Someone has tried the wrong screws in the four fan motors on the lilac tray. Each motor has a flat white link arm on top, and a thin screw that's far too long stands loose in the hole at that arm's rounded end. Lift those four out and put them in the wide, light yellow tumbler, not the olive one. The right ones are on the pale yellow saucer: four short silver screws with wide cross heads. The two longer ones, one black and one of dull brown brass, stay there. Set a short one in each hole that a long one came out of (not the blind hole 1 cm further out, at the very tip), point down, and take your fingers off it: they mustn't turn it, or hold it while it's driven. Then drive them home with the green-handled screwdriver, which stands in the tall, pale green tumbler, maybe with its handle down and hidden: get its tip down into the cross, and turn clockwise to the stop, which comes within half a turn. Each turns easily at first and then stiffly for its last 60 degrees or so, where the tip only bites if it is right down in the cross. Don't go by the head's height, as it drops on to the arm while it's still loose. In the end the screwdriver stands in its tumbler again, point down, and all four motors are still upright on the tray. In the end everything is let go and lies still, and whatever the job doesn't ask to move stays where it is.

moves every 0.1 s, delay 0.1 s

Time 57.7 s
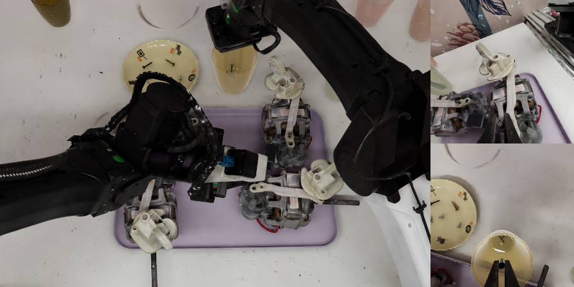C564 R511650378488593533595501532005 L522646309592540499485532407008

R500524504 L502506499
R500524504 L502507500
R501518503498500500500 L502506500
R502516503 L501507500
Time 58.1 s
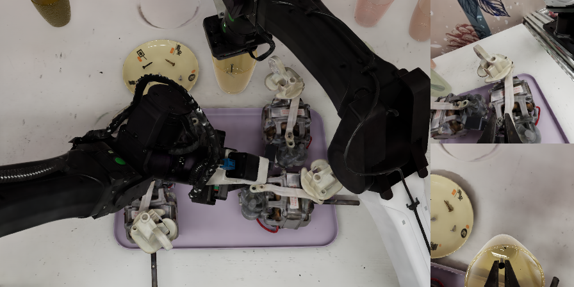C564 R510656379488594532595501532005 L523646309592540498484533407008

R502515503498500499500 L501509500
R503513504 L501509501
R503511504 L501509501
R503509504499500499500 L501510501
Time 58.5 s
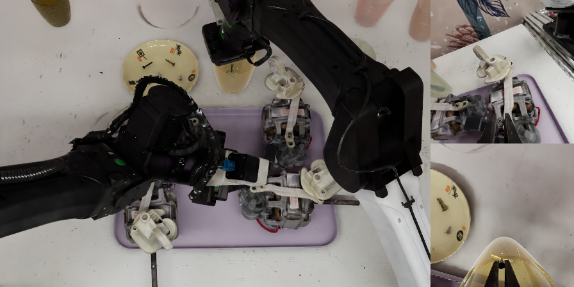C564 R509661379489595529595501532005 L523646308592539498484533407008

R503510504 L501511500
R504512503 L500511500
R505510501 L501511501
R505506501 L501510501
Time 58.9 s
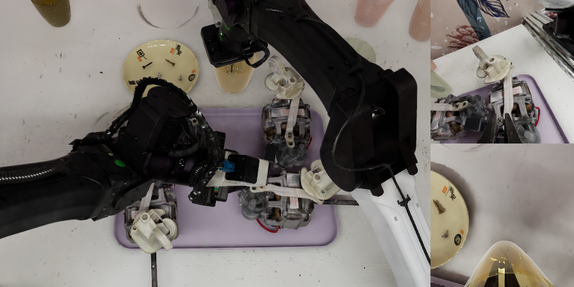C564 R509663380489595529595501532005 L523647308592539498484534407008

R505506500 L501510501
R506506500 L501510501
R506506500 L501510501498498501500
R506506499 L500508502
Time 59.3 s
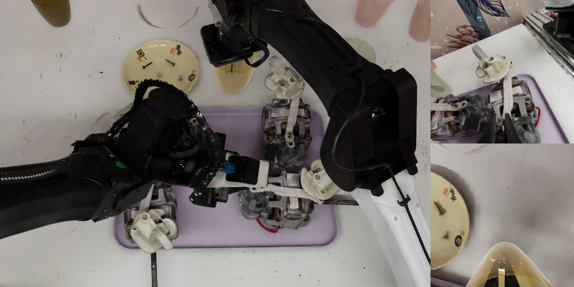C564 R509663380489595530595501532005 L523648308592539499485533407008

R505505499 L500504501
R503503499
R502499501
R501498502
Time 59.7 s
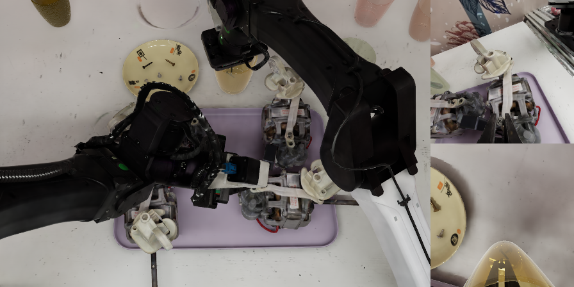C564 R509665380490595528594500533005 L523649309592540500486532406008

R501498501
R501498501
R500498501
R500498500
R500498500
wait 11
L500501499
L500502499
L500503499
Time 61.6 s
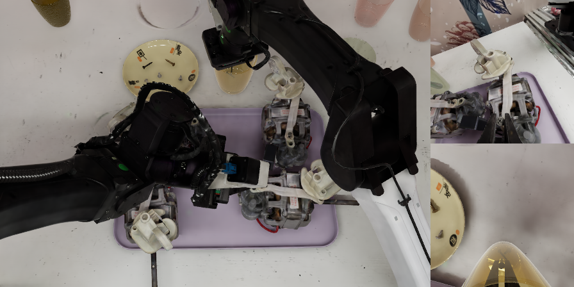C564 R510665380490595528594500533005 L523649308592540500486532406008

L500503500
L501503501
L501504502
L501505502
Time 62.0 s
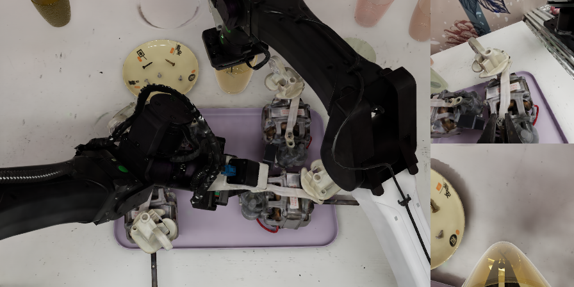C564 R510665380490595528594500533005 L523650308592540499486532406008

L500506501
L500506501
L501504501
L501503502
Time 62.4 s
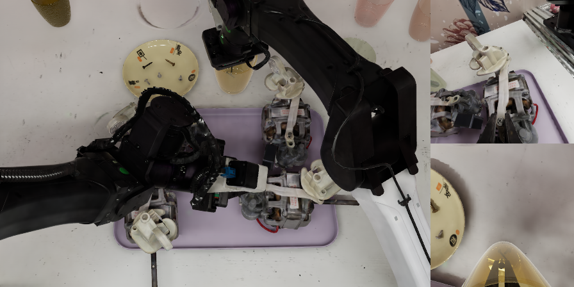C564 R510665380490595528594500533005 L523651308592540499485531406008

L501502502
L500502501
L500502501
L500502501
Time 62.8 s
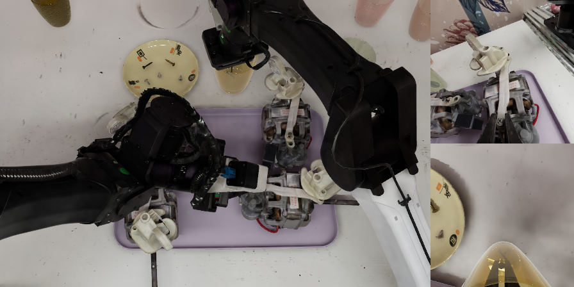C564 R510665380490595528594500533005 L523652308592540499486532406008

L500502501
L500502501
hold
hold
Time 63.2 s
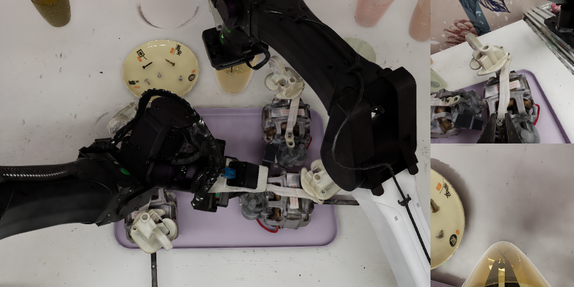C564 R510665380490595528594500533005 L523652308592540500486532406008

hold
L500500500500500501514
L500500500500500501508
hold
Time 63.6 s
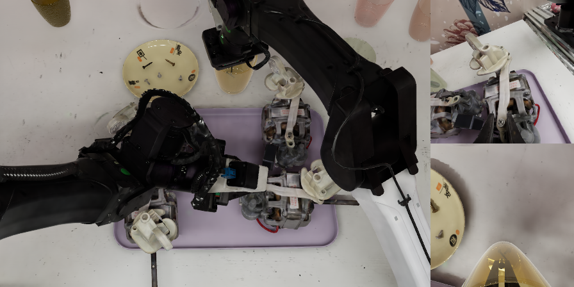C564 R510665380490595528594500533005 L523652308592540500486532406015

hold
hold
hold
L501498501
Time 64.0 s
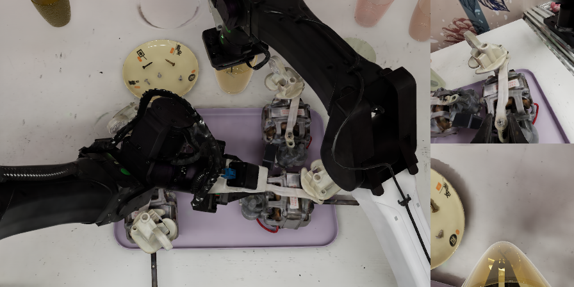C564 R510665380490595528594500533005 L523653308591540499485531406016

L500491501
L500485500500500501500
L496479501496498502500
L493472502494496503500
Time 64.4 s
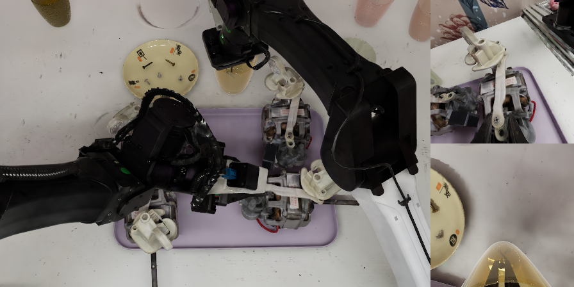C564 R510665380490595528594500533005 L522653307590543498484529405016

L486467506490492504500
L482468507485488506500
L475470513482484508500
L472472515480481509500
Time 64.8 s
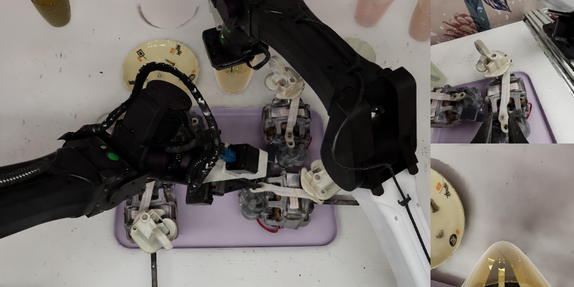C564 R510665380490595528594500533005 L520644308589546500489521403016

L471475516479480509500
L471478516479480508500
L472482517479480508500
L472484517479479507500
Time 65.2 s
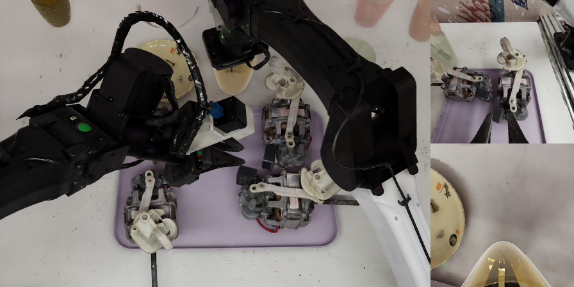C564 R510665380490595528594500533005 L513636315584553507505504400016

L474485517480479507500
L474486516481478507500
L475487517482478506500
L475490518482478506500
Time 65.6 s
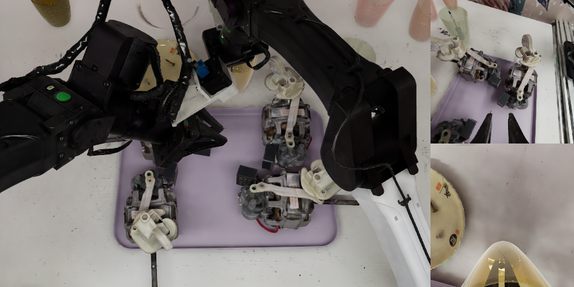C564 R510665380490595528594500533005 L506633321578561512525487404016

L476494519482477506500
L477497519481477506500
L478503520481477506500
L477507520481477507500
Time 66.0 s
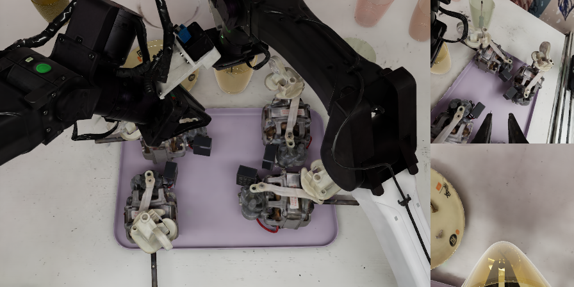C564 R510665380490595528594500533005 L500630328572567518545475414016

L477508520481476507500
L478507520482476507500
R500500500499500500514 L478507520483475506500
R500500500499500500507 L477507520483475506500
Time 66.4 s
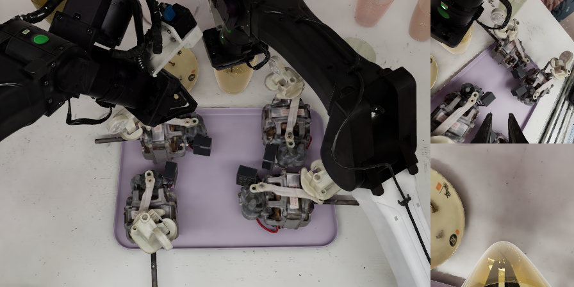C564 R510665380490595528594500533007 L495632334563575520563465431016

R501488498501500500500 L477508520483475506500
R503482495501501500500 L477508521484475506500
R504474492502502500500 L477509521484474507500
R504466491503503501500 L476510520484474507500
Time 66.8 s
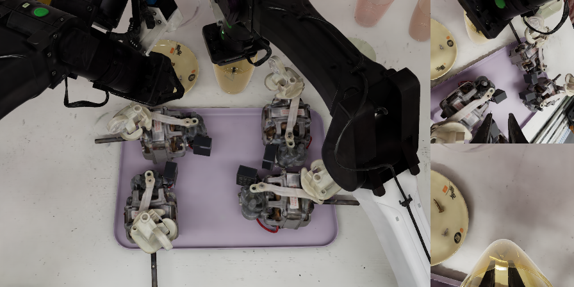C564 R510660380489595530594501533012 L489634341554581521578461452016

R504466486503508501500 L476511520485474507500
R504472481502512499500 L476512519485473507500
R503481471500518498505 L476513519486473507500
R500487463499523497505 L476514519486473507500
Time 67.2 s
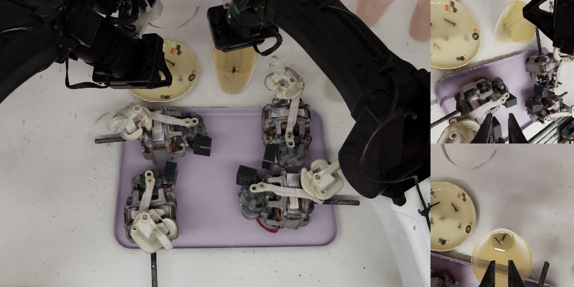C564 R512647377488593535597502526013 L484637348544587521589461476016

R502493458499526496500 L476515520486473507500
R506495458500528496500 L476517520486472508500
R514498460502529496500 L477520520487472508500
R519499462504530496500 L477522519487472508500
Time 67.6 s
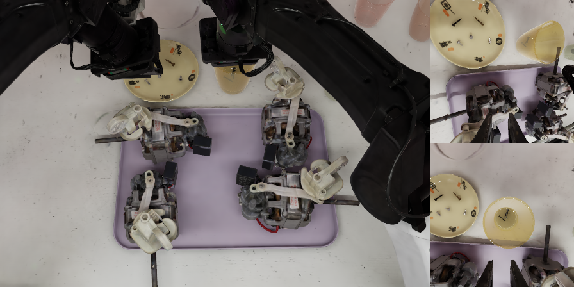C564 R511642363497594535600500506017 L479642355534592520594465502016

R522500464506530496500 L477525519487472509500
R521500467508530496500 L477527520488472509500
R522501468510529497500 L478532520488471509500
R524503469512529497500 L478535518488471510500
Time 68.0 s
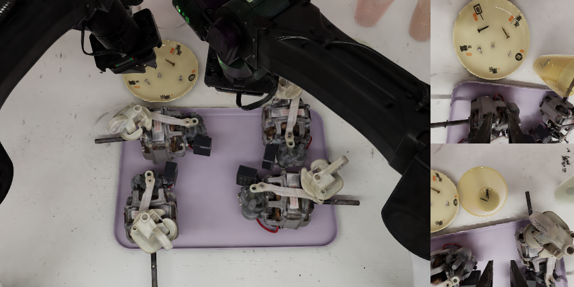C564 R516641350510593537598498480017 L475649363523596517592473528016

R527505472513527498500 L479538518489472510500
R526505478514525498500 L480537515490474510500
R522505485513520498500 L481530510491478509500
R519507490511515498500 L484524508493482508500
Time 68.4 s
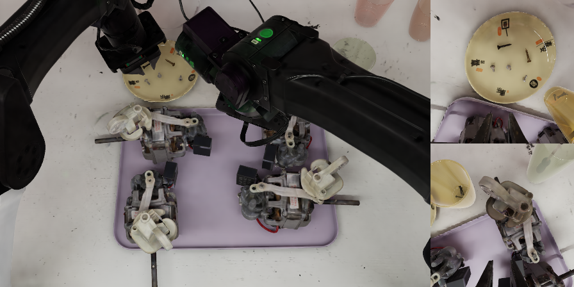C564 R524642339520589541591499458017 L472660370513598512585482550016

R517508491508511497500 L486519507495486506500
R516509492506508496500 L487517506496489505500
R514507493505506496500 L488516504496491505500
R512507494504505495500 L488515504496492505500
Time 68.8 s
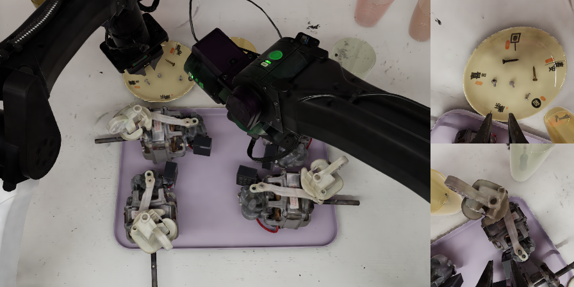C564 R529643335524587543586502448017 L471666373509599511579486559016

R511507494504504495500 L489514503496493505500
R510507495503503495500 L489513501496494505500
R511507494503503495500 L489513500496494505500
R510506494503503495500 L489513500496494505500
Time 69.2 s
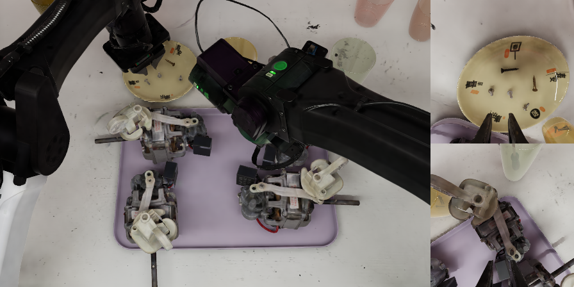C564 R531644333526586544584502446017 L471669375508599510577487562016

R509506495503502495500 L489511500496495504500
R507505497502501495500 L489509498496495504500
R505505498502501495500 L488507496496496504500
R505504499502501495500 L488506496497496504500
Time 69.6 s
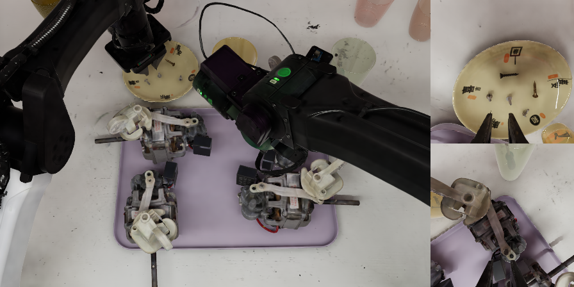C564 R532645332527586544583503444017 L471670376507599510576488564016

R505504499502501495500 L489506496497496504500
R505504499501500495500 L489506497497496504500
R504504499501500496500 L490506496497497503500
R503503500500500497500 L493505497498498502500
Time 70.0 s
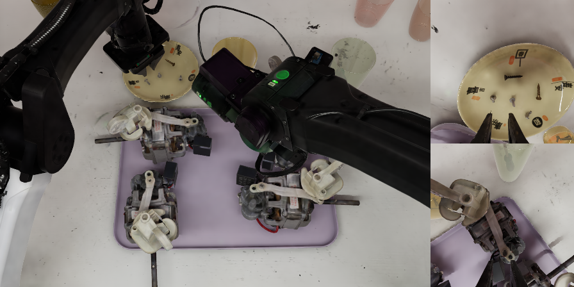C564 R533645332529584545583502444017 L469671376505599509575490566016

R502503500 L497503498
R500502500 L499502498
R500502500 L501502498
R500503499 L501501498
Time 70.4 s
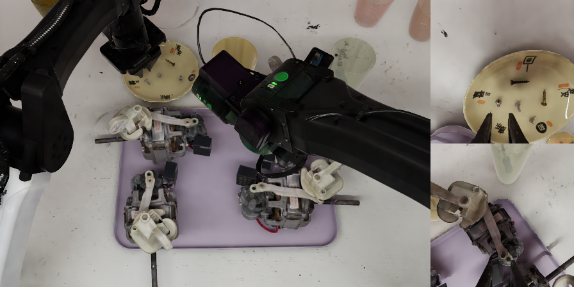C564 R533645332530584546583501444017 L467671376504600508574492567016

R500503499 L501501498
R500503500
R500503500 L502498500
R500502500 L502496502
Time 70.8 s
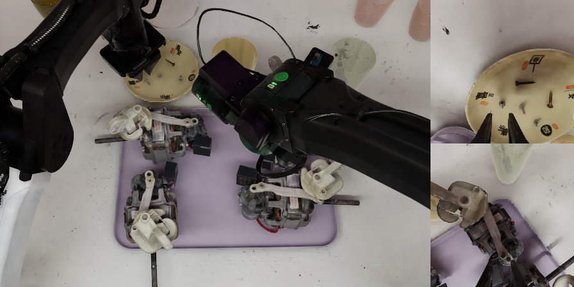C564 R533645332530584546583501444017 L467673375503600506574494567016

R500502500 L502496503
R499502500 L502496502
L502496502
L502496502
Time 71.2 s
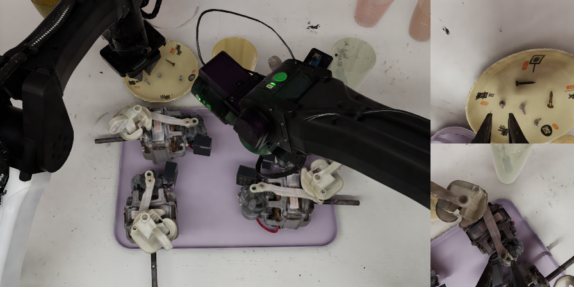C564 R533645332530584546583500444017 L467673375503600506574494567016

L502496502
L501496502
L501496502
R500503501 L501500503
R502508501 L501504503
R502511501 L501508504
R503513501 L501511504
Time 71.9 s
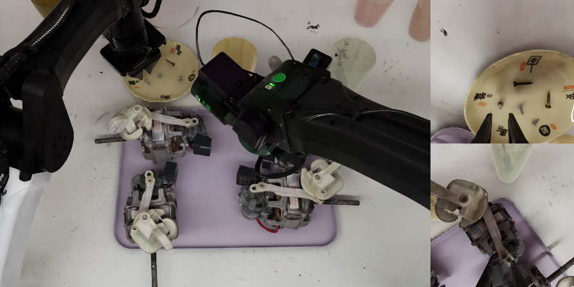C564 R533646332530584546583500444017 L467673376503600507574493567016

R502510502 L500511502
R502510502501500500500 L500514500
R501511501 L500516499
R503512500 L499518498
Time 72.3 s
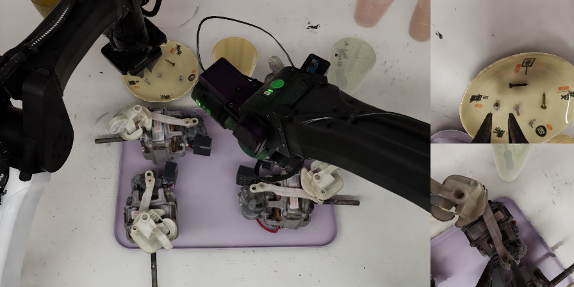C564 R533649332530584546583501444017 L468673377504599509574491567016

R504511500 L498519496
R504508501 L498520495497500501500
R504505501 L498517495497500501500
R503503501 L499512497
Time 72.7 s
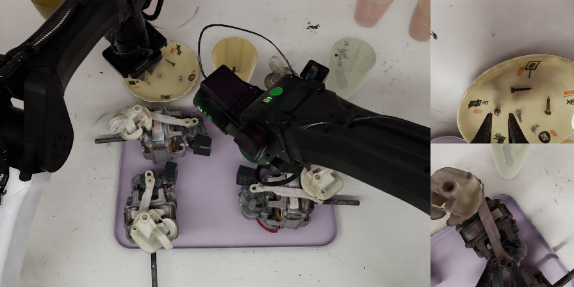C564 R533651332530584546583501444017 L468675376504600508574492567016

R504503501 L499508498
R504503500 L499508498
R505503500 L499508498
R503502500 L499508497
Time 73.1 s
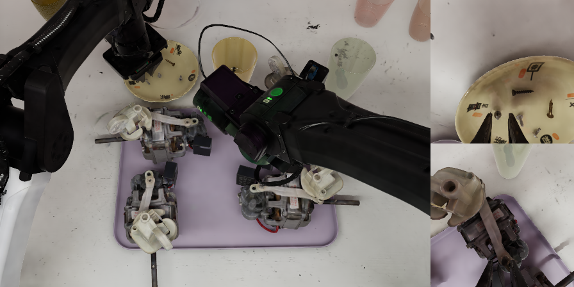C564 R533652332530583546583502444017 L468676377504600509574491567016

R502500500 L499508497
L499507497
L499506498
L499505499
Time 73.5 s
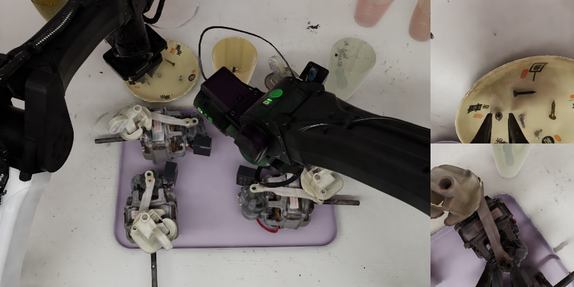C564 R534652331530584546583501444017 L468677376504600508574492567016

L499505499
L499505499
L500504499
L500502500
hold
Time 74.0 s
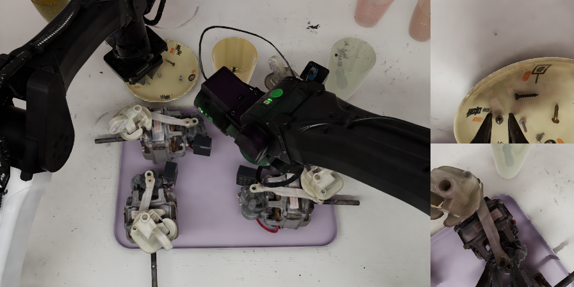C564 R534652332530583546583501444017 L468678376503600507574492567016

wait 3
L500499500
L501500499
L502500499
L502501498
L503501497
L502502496
L501502495
L500502496
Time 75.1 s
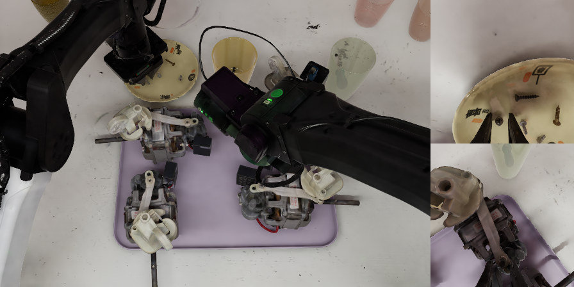C564 R534652332530583546583501444017 L468678376503600508574492567016

L500502496
L500502496
L500502496
L500502496
L500502495
L500502496
R501500502 L500502496
R502500503 L500501497
R501500502499500500495 L500501497499500500495
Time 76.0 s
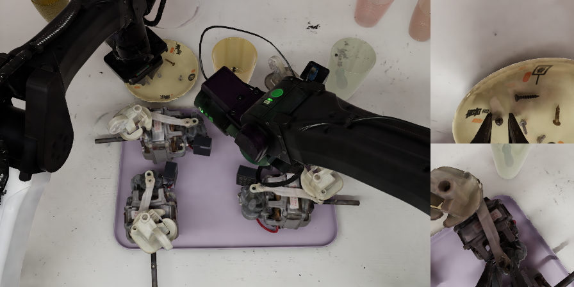C564 R534652332530583546583501444017 L468678376504600508574492567016

R500500501499500500495 L500501498499500500495
R499500500499499500495 L501501498499500500495
R498500501499499500495 L501501498499500500495
R497500501500499501495 L501501498499500500495
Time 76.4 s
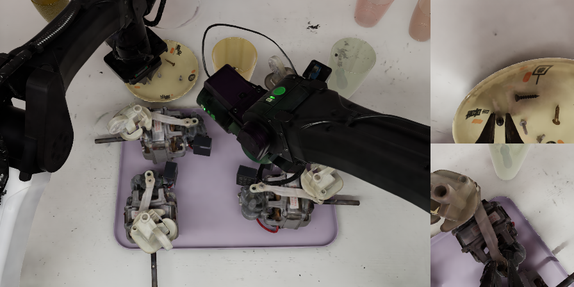C564 R535652332531583546583501444010 L468678376504600508574492567009

R498500501500499501495 L501501499499500500495
R498500501500500501495 L501501499499500500495
L500500499499500500495
L500500499500500500507
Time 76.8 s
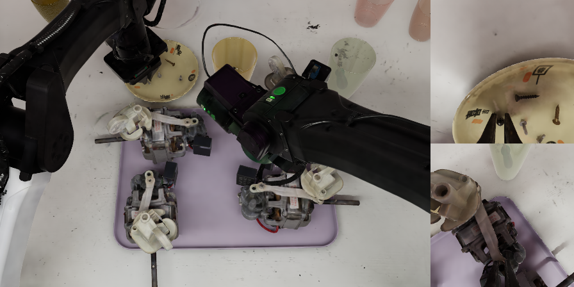C564 R535652332531583546583500444006 L468678376504600508574492567007

R498500500499500501507
hold
hold
R498500501
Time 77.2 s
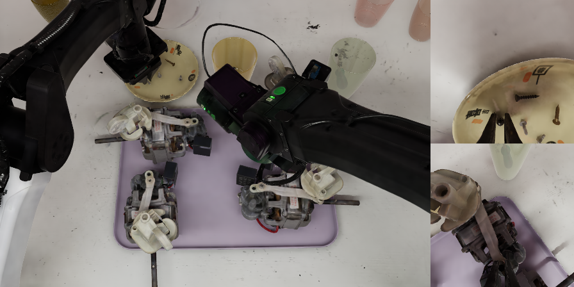C564 R535652332531583546583500444006 L468678376504600508574492567008

hold
hold
hold
hold
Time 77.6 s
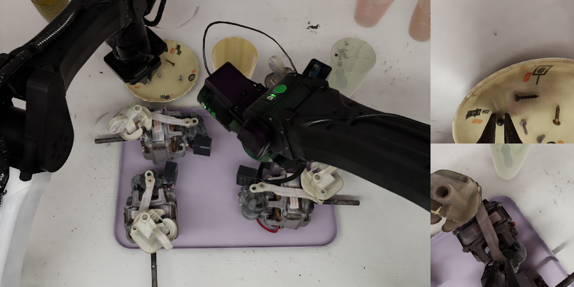C564 R535652332530584545583501444006 L468678376504600508574492567008

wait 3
R499496500 L500492497
R499491500 L499483495
R500486499 L497470489500502499500
R501484498500500499500 L496458483501505498500
R502483497499500499500 L495447477503509496500
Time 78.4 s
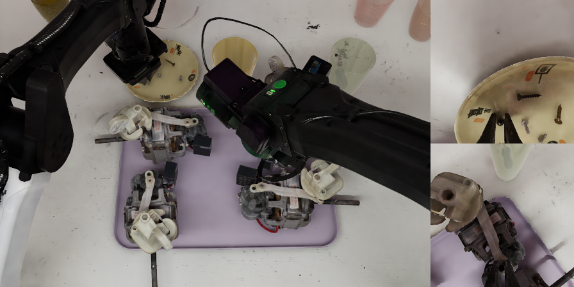C564 R535650332531584545583499444006 L467678374503600506574494567008

R503481496499499498500 L496437478507513493500
R504483495498499498500 L498436484510514491500
R501482496496496497500 L499439486511515490500
R497481497495494498500 L498444484511515490500
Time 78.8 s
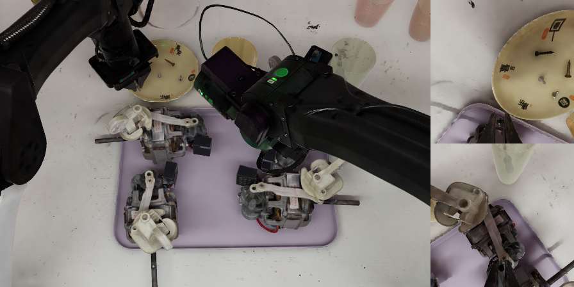C564 R534645333530584544583499445006 L466666364507600504580492559008

R493479499494492498500 L495448480510515490500
R496488498494494497500 L496457488509512492500
R490491502492491497500 L498455489510513491500
R485492506490487497500 L500455485510515491500
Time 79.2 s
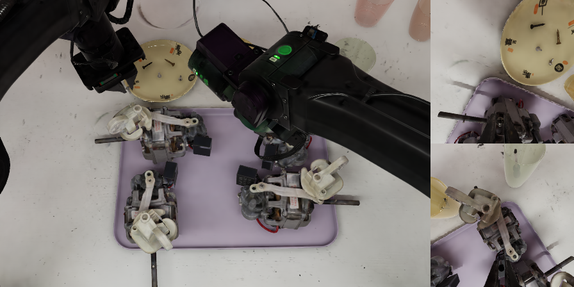C564 R531639335527586544587499450006 L464656357514599506586484549008

R481489509490486498500 L499456480510515491500
R478490515491482499500 L501449479513517489500
R478492519490479499500 L503447478514519488500
R485497515491483499500 L503456484512516490500
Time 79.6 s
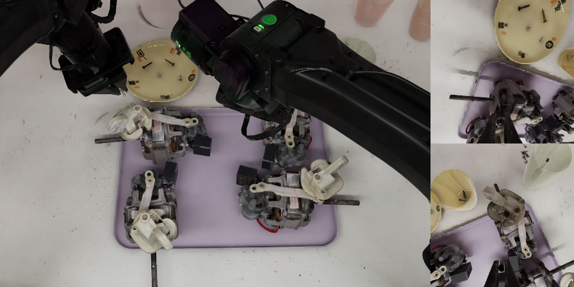C564 R523634340520589541593496463006 L465647350522597509590476536008

R485501520492481499500 L506459484513518490500
R483503522491478500500 L508462482513520489500
R480504531493475501500 L511463480515522488500
R480506534493473501500 L514459482518523487500
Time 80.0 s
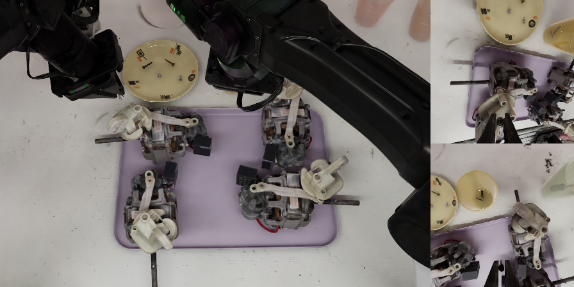C564 R517634349511592538598496481006 L466639343532594510592467519008

R481510534495472501500 L518461485519524486500
R481511535496471502500 L521463488520524486500
R486510521497478501500 L518471494517519489500
R488512524499479502500 L519473496517518489500
